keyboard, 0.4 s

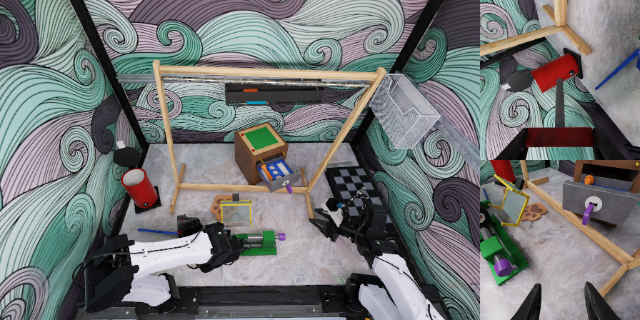R 266 734 366, -71 38 59, 63 -2 77, 40. L -195 709 314, -59 39 71, -5 86 -51, 61. Camera 888, 0 76 65, 100 0 0

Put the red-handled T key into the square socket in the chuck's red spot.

R> a41 f2 s19 k1 q8 l1 x1 L> d13 s3 k3 e6 j5 x11
